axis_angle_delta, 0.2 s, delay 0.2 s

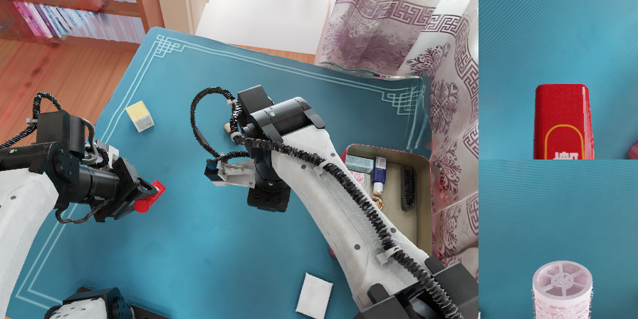R 293 23 118, -3 -3 -100, 99 10 -3, 23. L 225 247 112, 30 -41 -86, 71 -51 49, 28. Camera 94 18 699, 40 13 -91, 30 -95 0

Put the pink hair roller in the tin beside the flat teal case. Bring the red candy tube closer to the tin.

right position: 1.3 -5.4 0.1; rotation: 0.07 -0.10 -0.99 22.5; gripper: 1.6
left position: 3.6 -5.9 0.1; rotation: 0.52 -0.79 -0.31 21.7; gripper: 1.8
